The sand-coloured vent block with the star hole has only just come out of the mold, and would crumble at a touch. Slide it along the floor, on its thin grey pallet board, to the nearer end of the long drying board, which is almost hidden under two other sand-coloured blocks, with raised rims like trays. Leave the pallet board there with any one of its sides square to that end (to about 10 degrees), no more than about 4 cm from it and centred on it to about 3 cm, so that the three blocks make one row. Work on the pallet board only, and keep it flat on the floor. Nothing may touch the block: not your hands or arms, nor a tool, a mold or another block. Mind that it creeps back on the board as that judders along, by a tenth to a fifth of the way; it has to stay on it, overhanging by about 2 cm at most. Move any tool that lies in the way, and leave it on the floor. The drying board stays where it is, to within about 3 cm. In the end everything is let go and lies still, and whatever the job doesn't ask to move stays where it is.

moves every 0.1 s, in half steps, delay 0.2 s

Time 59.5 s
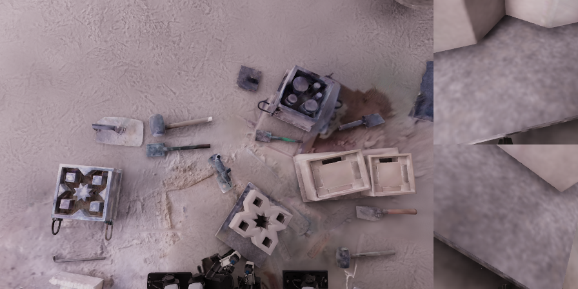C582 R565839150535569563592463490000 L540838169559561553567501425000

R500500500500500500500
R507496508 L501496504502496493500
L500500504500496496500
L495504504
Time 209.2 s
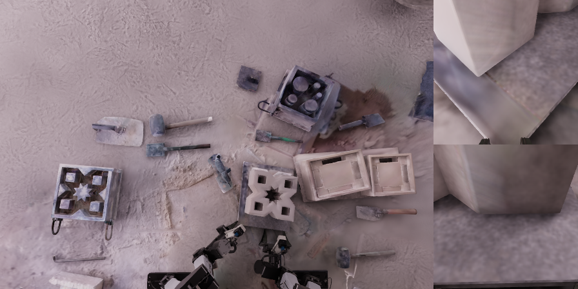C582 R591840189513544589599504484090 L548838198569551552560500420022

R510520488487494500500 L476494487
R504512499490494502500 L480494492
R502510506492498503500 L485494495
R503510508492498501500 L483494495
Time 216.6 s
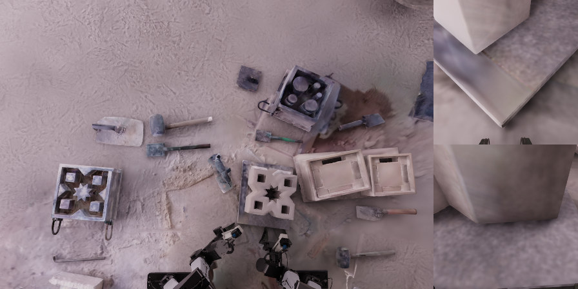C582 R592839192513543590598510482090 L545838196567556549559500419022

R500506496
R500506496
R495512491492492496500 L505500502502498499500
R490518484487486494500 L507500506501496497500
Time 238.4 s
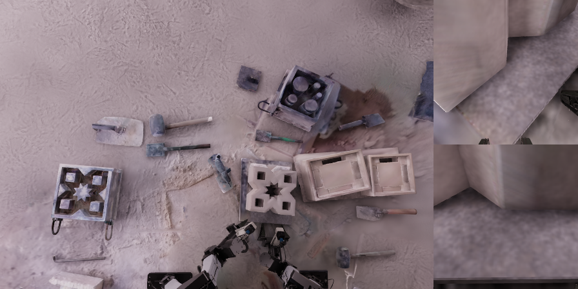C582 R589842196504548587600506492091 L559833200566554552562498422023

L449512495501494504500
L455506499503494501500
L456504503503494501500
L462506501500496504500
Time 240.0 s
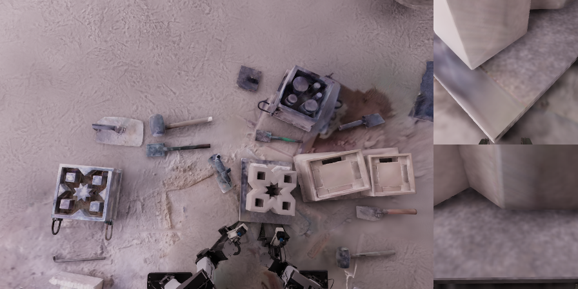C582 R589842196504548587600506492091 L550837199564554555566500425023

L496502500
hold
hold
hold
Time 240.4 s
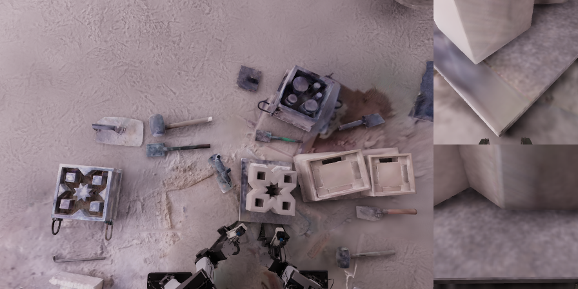C582 R589842196504548587600506492091 L549838199563555555566500425023

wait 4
L502496499
hold
R499502496496494500500 L507498506
R497502492493486498500 L512500510503500497500
R497502492493488498500 L516502513
R496502495496490500500 L518504515
R497504503496494500500 L519504517
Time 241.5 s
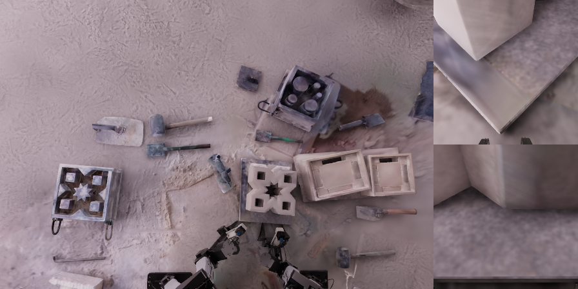C582 R589842196503549587600506493091 L549838199562555555566501425023

R499506509494496500500 L524498519
R503508509494498500500 L521498518
R503506514 L523502517501502497500
R505506519494502502500 L525506516
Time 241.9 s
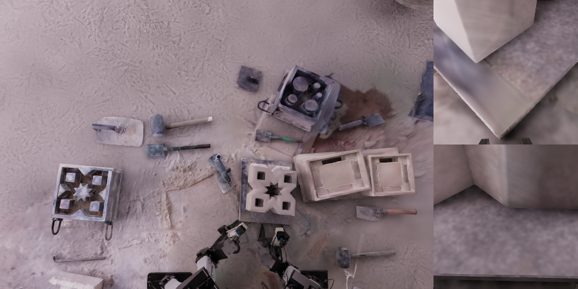C582 R589842196501549587600506495091 L549839200562555555566501425023

R505506524494504502500 L527510516499502498500
R504506528495504504500 L526512512
R501506527495504504500 L525510510
R503506526495504504500 L525510510
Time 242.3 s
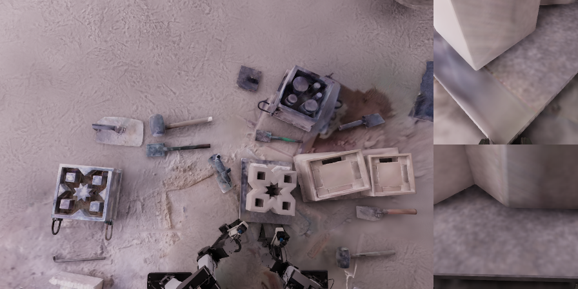C582 R589842196501549587600506495091 L551839201562555555566501425023

R503506526495504504500 L525510510
R503506526495504504500 L525510510
R503506526495504504500 L525510510
R503506526495504504500 L525510510
R503506526495504504500 L523510511
R503506526495504504500 L523510511
R503506526495504504500 L523510511
R503506526495504504500 L525510510
R503506526495504504500 L525510510
R503506526495504504500 L523510511
R503506526495504504500 L525510510
R499486549507512506500 L525510510
R497464573518522508500 L523510511
R495460579521522509500 L523510511
R494426600535530513500 L559472515503510486500
R495392619550536514500 L592436517509518473500
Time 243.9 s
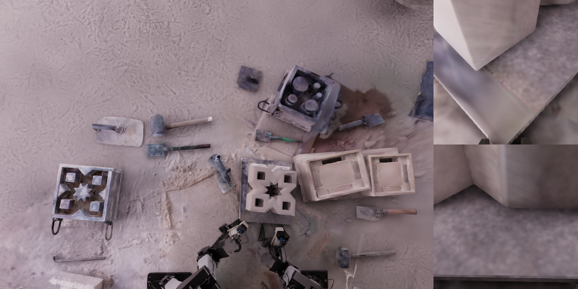C582 R589842196502550587600506494091 L551839201562555555566501425023

R494394617549534512500 L590436518509518473500
R500500500500500500500 L500500500500500500500
R500500500500500500500 L500500500
R493490515509506512500 L494508496
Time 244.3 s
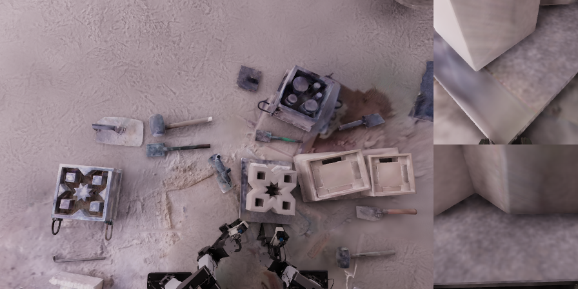C582 R588841196505548587599507491091 L551839201562555556566500425023

R494494513507502506500 L499506496
R500500506 L501504497
R500494506 L501504497
R498492507 L501504497
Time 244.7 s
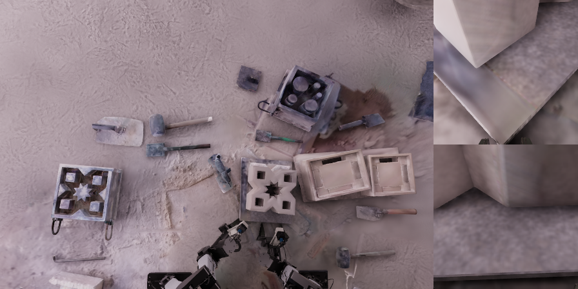C582 R588842196504548588599509491091 L550839201562555556566500425023

R498492507 L501504497
R498492507 L502504499
R498492507 L502506499
R498492507 L501508497
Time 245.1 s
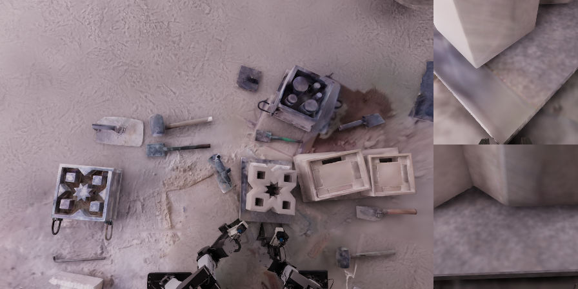C582 R588842196504548588599508491091 L550839201563555556566500425023

R500494504 L501508497
R499494503 L501504497
R499496503
R501496502
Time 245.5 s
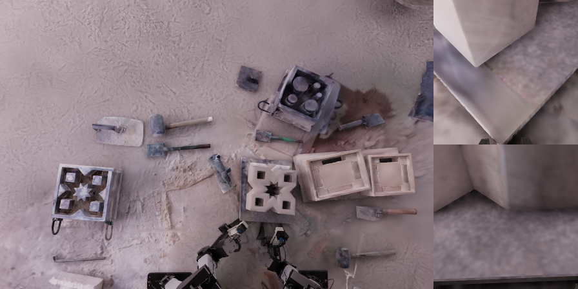C582 R588842197504547588599509491091 L550839201563555556566500425023

R508500493497492497500 L503500501
R518504485493484492500 L505498502
R518506485490484491500 L505498502
R509508490490488491500 L505498502
R499506498493492494500 L505498502
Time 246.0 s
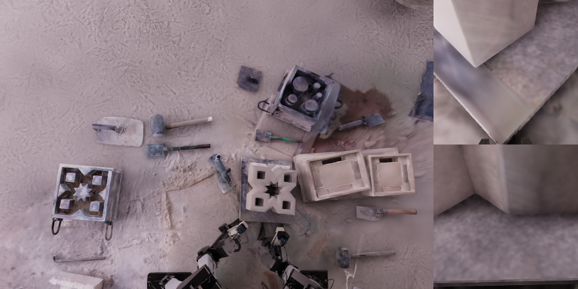C582 R589841197502547588599509493091 L550839201563555556566501425023

R496508506493496498500 L507500506
R498510511494498500500 L509500507
R497508514494500502500 L509500507
R496508518494500502500 L512504509
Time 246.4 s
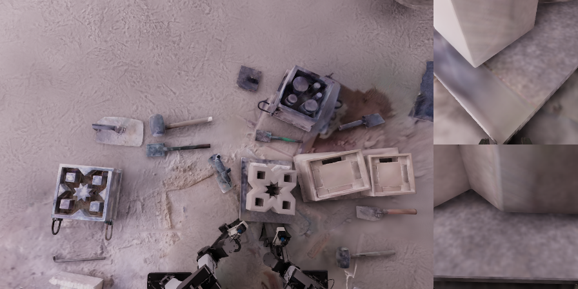C582 R590841196501548588600505496091 L551839201563555555566501425023

R496508523493502505500 L517508511498502501500
R496508529494504507500 L521512511
R497508531496504506500 L524514513
R497508531496506508500 L524514513
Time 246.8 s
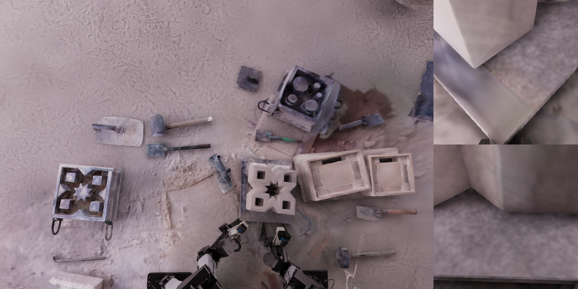C582 R590841196501549587600505496091 L551839201563555555566501425023

R497508531496506508500 L524514513
R495508532496506508500 L524514513
R495508532496506508500 L524514513
R495508532496506508500 L524514513
R495508532496504508500 L524514513
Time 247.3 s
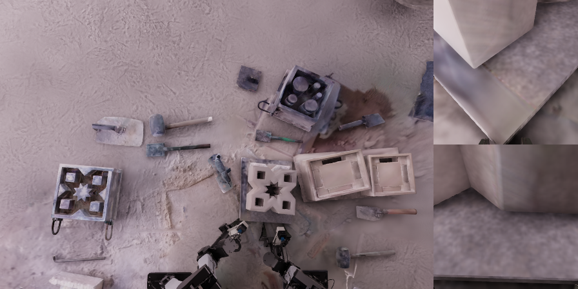C582 R590841196501549587600504496090 L551839201563555555566501425023

R495508532496506508500 L524514513
R497508531496506508500 L524514513
R495508532496506508500 L524514513
R497508531496504508500 L524514513
R497508531496506508500 L524514513
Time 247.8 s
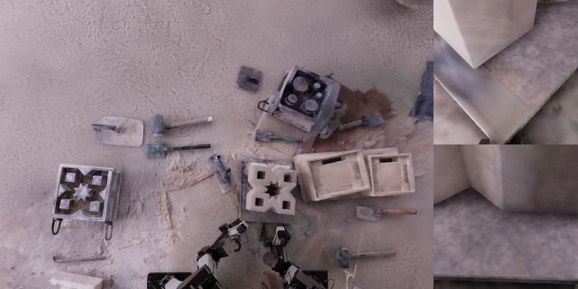C582 R590841196501550587600504496090 L551839201563555555566501425023

R497508531496506508500 L524514513
R495508532497506510500 L524514513
R491484552508510510500 L524514513
R488462571517516513500 L524514513499502498500
R486444588526522514500 L524514513
R484408608540528515500 L557478515505510485500
R500500500500500500500 L500500500500500500500
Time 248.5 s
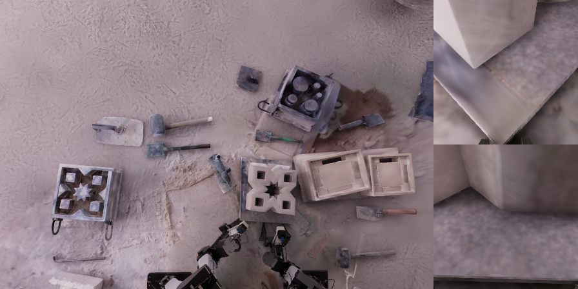C582 R591841197503550586600503495090 L551839201563554556566501425022

R500500500500500500500 L500500500
R494494517508504505500 L496506500
R495498510 L496506500
R502510499 L496506500
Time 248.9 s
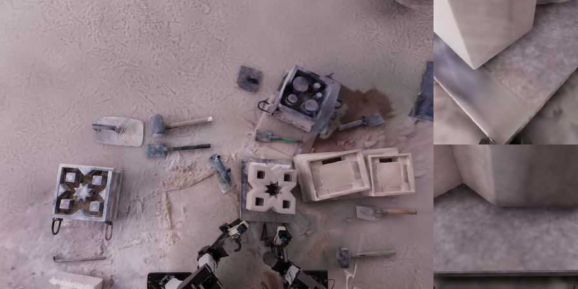C582 R591841197504550587600505493090 L551840202563554556566501425022

R502508499 L496506500
R502508499 L496506500
R494518489494490496500 L494502502498498501500
R487526481489484493500 L493498505496496501500
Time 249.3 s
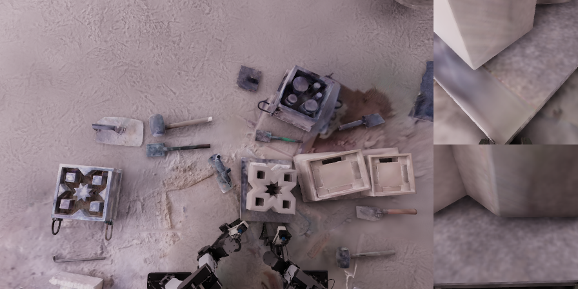C582 R591840198504548588600506492090 L551840202563554556566501425022

R486528480489484493500 L493498505496496501500
R488526485490486495500 L495496504
R493524492490488497500 L496496506
R498520501490492497500 L498498507
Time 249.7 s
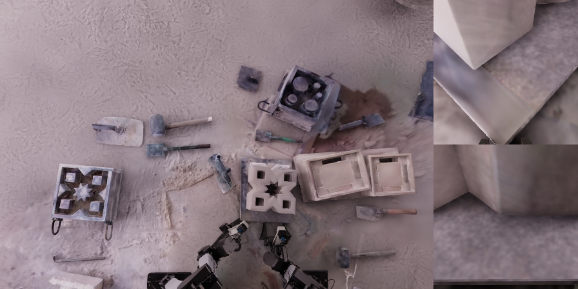C582 R591841197503548588600505495090 L551840202563554556566501424022

R500522506489494498500 L500500506
R501522508489496500500 L501500508
R500520513490500502500 L504504511
R501520519491502503500 L509508512496496501500
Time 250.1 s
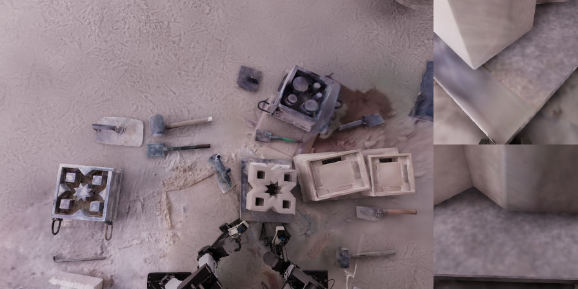C582 R590842197501548587600503497090 L551840202563554555565501424022

R500520523491502505500 L513512512494498502500
R499520526491504505500 L516514515494498502500
R499520526491504505500 L516510515
R499518526492504507500 L516510515
R499518526492504507500 L516510515
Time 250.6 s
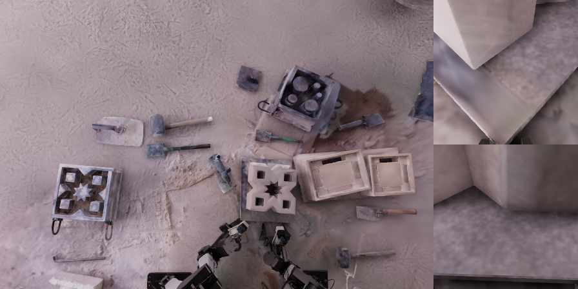C582 R590842197501549587600503497090 L551840202563554555565501424022

R499520526492504507500 L516510515
R499520526492502507500 L516510515
R499518526491502505500 L516510515
R499520526491504505500 L516510515
R499518526494504507500 L516510515
R499518526494504507500 L516510515
R499520526493504505500 L516510515
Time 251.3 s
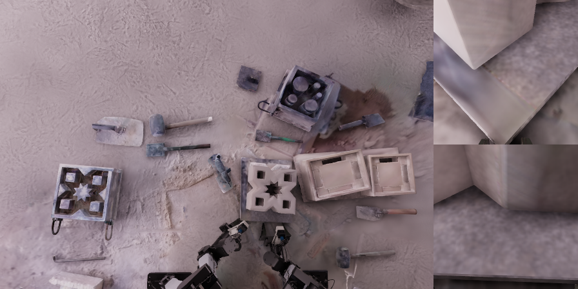C582 R590842197501549587600503497090 L551840202563554555565501424022

R499520526493504505500 L516510515
R499520526494504507500 L516510515
R499520526494504507500 L516510515
R494498547503508508500 L516512515497498499500
R487476569514514510500 L516512515499500498500
R482460583521516511500 L516516513
R475424607535522515500 L549480518503508486500
R500500500500500500500 L500500500500500500500
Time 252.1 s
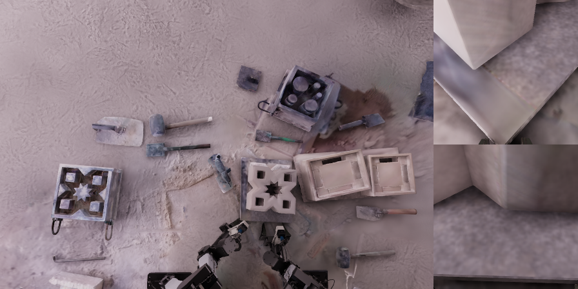C582 R590842197502550587600502497090 L551840202563554555566501424022

R500500500500500500500 L500500500
R494498513504504505500 L496506500
R491502510 L494506500
R503512497 L493506498
